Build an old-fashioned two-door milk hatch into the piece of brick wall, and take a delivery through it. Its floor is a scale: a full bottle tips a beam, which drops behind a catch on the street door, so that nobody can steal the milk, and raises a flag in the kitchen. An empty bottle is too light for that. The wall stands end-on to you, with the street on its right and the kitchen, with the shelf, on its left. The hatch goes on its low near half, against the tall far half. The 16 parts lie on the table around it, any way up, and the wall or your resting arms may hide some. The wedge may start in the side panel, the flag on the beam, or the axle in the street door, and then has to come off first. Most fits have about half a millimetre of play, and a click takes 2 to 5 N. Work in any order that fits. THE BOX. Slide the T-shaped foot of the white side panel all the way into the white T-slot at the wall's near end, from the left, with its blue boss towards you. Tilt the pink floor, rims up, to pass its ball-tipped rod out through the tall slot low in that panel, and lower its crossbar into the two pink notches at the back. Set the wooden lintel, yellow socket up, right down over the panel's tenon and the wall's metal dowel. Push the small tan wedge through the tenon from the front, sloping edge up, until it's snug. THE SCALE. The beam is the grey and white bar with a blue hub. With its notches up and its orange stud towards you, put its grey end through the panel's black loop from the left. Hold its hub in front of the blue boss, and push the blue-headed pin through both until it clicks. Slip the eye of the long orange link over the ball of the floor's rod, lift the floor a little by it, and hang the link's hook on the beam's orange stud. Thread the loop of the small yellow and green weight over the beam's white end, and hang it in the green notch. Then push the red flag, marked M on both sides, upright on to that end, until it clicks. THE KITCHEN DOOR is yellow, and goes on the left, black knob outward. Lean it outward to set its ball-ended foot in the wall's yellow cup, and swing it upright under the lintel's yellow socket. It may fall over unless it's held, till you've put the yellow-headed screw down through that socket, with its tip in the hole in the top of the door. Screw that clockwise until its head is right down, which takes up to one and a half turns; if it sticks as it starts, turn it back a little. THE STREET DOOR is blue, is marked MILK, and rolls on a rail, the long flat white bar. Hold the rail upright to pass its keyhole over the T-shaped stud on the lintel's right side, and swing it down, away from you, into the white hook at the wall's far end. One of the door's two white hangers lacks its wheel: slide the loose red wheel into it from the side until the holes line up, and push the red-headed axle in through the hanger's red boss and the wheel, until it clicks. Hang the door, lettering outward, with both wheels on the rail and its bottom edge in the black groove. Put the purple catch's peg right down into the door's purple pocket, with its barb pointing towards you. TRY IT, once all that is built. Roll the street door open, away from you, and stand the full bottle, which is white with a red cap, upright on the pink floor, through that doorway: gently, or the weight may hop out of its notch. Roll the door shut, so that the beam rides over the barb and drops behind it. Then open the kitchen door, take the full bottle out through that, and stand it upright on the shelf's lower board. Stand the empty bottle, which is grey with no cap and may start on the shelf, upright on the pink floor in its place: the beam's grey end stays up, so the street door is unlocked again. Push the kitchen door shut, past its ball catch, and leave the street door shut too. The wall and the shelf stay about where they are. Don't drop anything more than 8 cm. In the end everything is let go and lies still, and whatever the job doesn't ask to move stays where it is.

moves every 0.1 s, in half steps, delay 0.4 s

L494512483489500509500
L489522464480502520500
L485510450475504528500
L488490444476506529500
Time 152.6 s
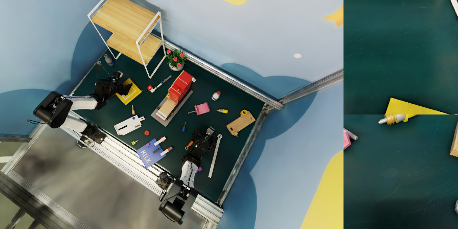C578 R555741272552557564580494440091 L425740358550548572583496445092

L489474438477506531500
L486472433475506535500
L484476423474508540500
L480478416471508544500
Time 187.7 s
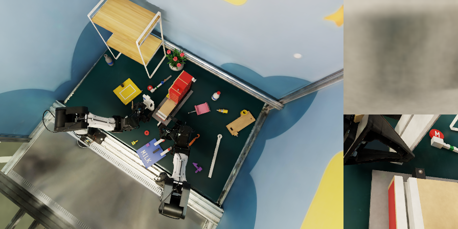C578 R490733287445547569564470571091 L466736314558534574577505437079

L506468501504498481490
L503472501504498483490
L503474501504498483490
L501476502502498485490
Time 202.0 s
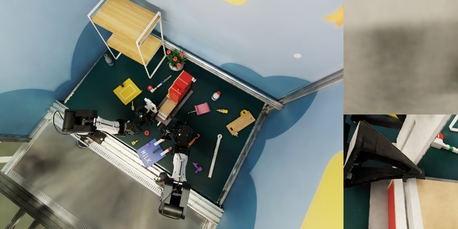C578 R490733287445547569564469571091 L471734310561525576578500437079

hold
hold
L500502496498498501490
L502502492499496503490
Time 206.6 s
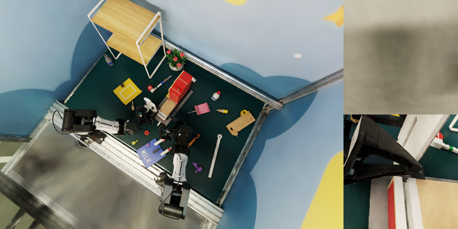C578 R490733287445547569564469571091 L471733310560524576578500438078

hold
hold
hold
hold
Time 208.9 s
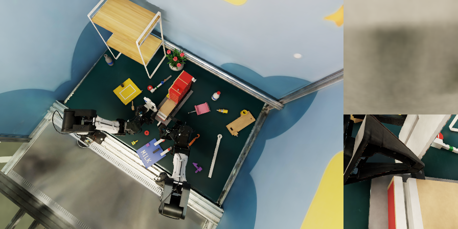C578 R490733287445547569564469571091 L471733311559524577579500439078

hold
L504502495
L506504491
L509504492
L514504489
L518504487
L519504488
L517508489
L515514490500496504490
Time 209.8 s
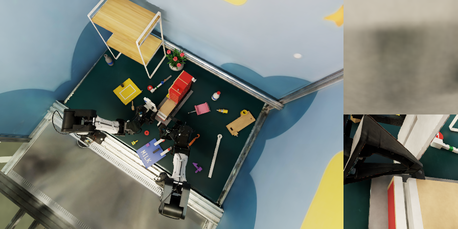C578 R490733287445547569564469571091 L470733311559524577579500439078

L515516490
L520516487
L524516482
L526516481
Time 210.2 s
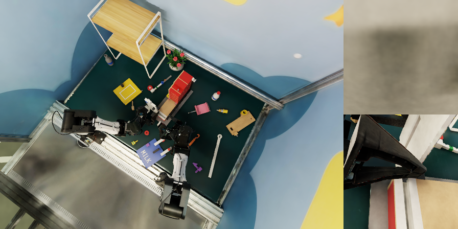C578 R490733287445547569564469571091 L472731309560523577579500438078

L528516477
L532514475494504499490
L535514473494506499490
L500500500500500500490
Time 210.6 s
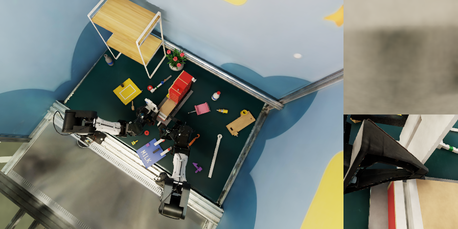C578 R490733287445547569564469571091 L472731309558523579580502441078

L500500500500500500490
hold
L503500498
L503500498
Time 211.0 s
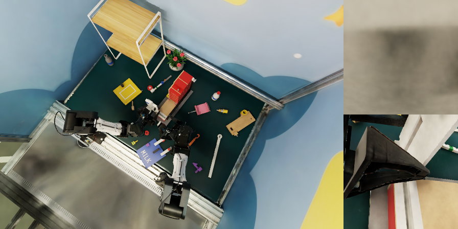C578 R490733287445547569564469571091 L473731309554522581582504443078

L499500503
L494500506499502498490
L491502508
L489502509496504498490
L491504513495506496490
L493506511494510494490
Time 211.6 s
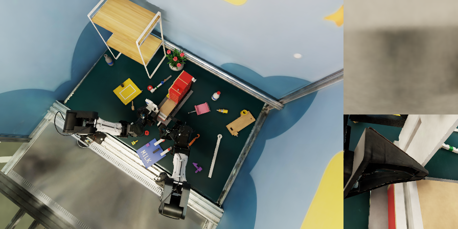C578 R490733287445547569564469571091 L473732309555523580582504443078

L498506508495508496490
L502504503498506497490
L504498502
hold
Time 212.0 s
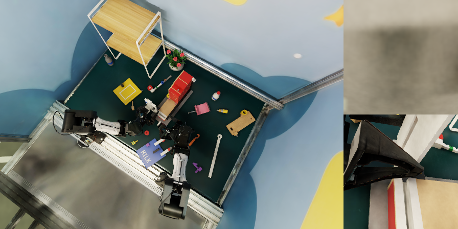C578 R490733287445547569564469571091 L471733310558524578580502440078

hold
L498502504
L498502504
L497504502
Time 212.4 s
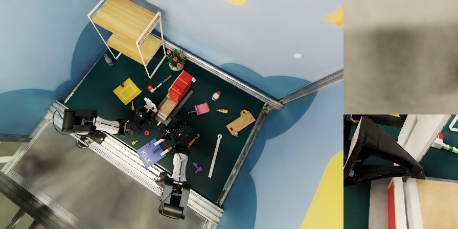C578 R490733287445547569564469571091 L471733310561524576578500438078

L497504502
L498504501
hold
hold
L502504496499498503490
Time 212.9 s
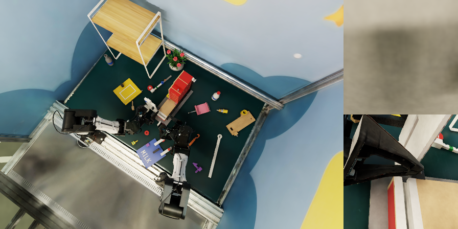C578 R490733287445547569564469571091 L471733310561524576578499438078

L505506492499496503490
L510506489
L516506488
L516506485
L518510484
L515514483
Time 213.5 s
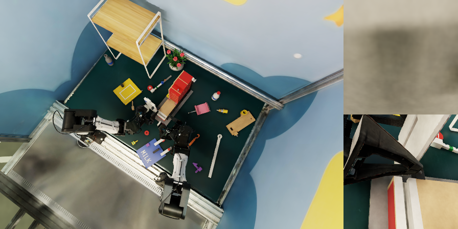C578 R490733287445547569564469571091 L471733311560524576579500438078

L515514486
L517512482
L522512479
L524512478
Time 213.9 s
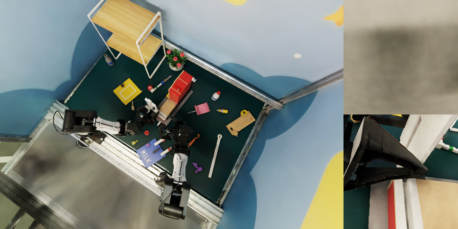C578 R490733287445547569564469571091 L472732310560523577579500439078

L527510476496504500490
L529508472494506499490
L533508470494508499490
L531508471493510497490
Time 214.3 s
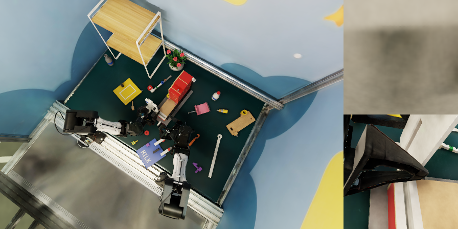C578 R490733287445547569564469571091 L473732310557523579581502441078

L531508471493512497490
L500500500500500500490
hold
hold
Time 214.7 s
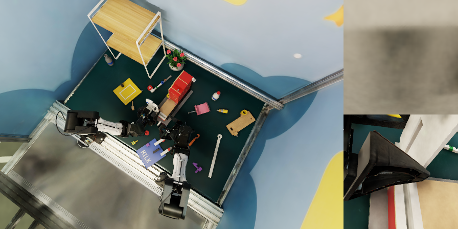C578 R490733287445547569564469571091 L473732310554523581583504444078

L504502495
R503496501512492492500 L498502497497506499490
R504492500525484484500 L494504502496510498490
R508490497534478476500 L491504501495514496490
R508494490539472473500 L490500504494514494490
R511496488543470470500 L492498503495512496490
R510498486543468470500 L497498499497508499490
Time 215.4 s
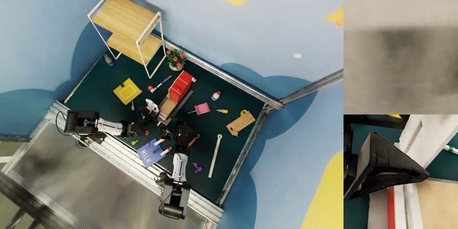C578 R490733287445547569563469571091 L473732310554523581583504444078

R508502486540470470500 L502494499
R506504484538470471500 L503490498
R506504484538470471500 L502490499
R506506484538470474500 L501488502
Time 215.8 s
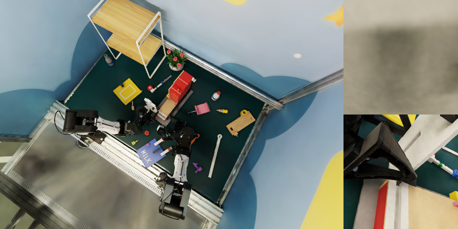C578 R491731287443541571550449570091 L471734310559524577579500439078

R506508484534472476500 L501490502
R505510482531474478500 L500494500
R509508485528478480500
R510510486526480481500
